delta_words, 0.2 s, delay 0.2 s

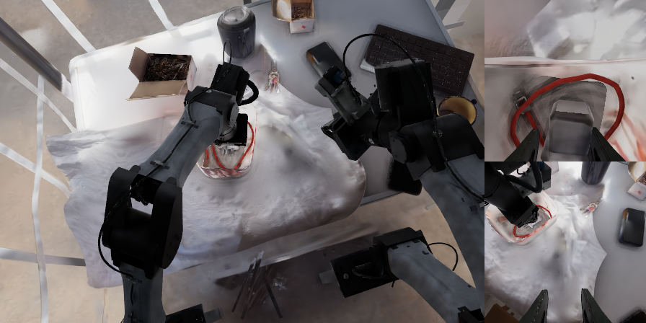R 126 647 292, -45 78 44, 71 2 70, 34. L -92 821 346, -3 98 19, 100 4 -5, 51. Camera 859, -6 94 32, 100 7 0

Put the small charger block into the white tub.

R right 0 close 1 L left 15 up 100 near 11 tipaway 9 cw 6 tipright 3 open 1
